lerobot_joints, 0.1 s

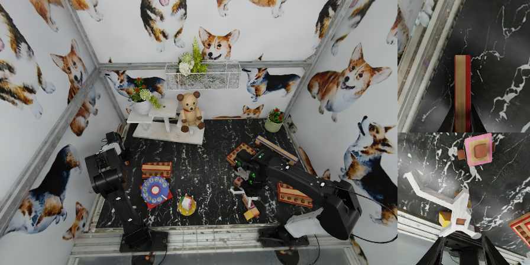R joints 37 81 62 -75 1 5, 168 -178 117, -6 -6 -100, 54 -84 2, 47. L joints 24 118 78 -27 1 1, 425 493 26, 37 15 -92, 39 -92 0, 15. Camera -130 71 884, 65 -2 -76, -3 -100 0
{"right_j1.pos": 36.9, "right_j2.pos": 81.4, "right_j3.pos": 61.8, "right_j4.pos": -75.2, "right_j5.pos": 0.5, "right_j6.pos": 5.0, "right_grip.pos": 52, "left_j1.pos": 24.2, "left_j2.pos": 118.0, "left_j3.pos": 77.6, "left_j4.pos": -26.7, "left_j5.pos": 1.0, "left_j6.pos": 1.0, "left_grip.pos": 16}

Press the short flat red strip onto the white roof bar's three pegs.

{"right_j1.pos": 36.3, "right_j2.pos": 81.7, "right_j3.pos": 63.2, "right_j4.pos": -73.2, "right_j5.pos": -0.2, "right_j6.pos": 6.9, "right_grip.pos": 52, "left_j1.pos": 24.1, "left_j2.pos": 117.0, "left_j3.pos": 79.3, "left_j4.pos": -30.4, "left_j5.pos": 1.0, "left_j6.pos": 0.9, "left_grip.pos": 0}
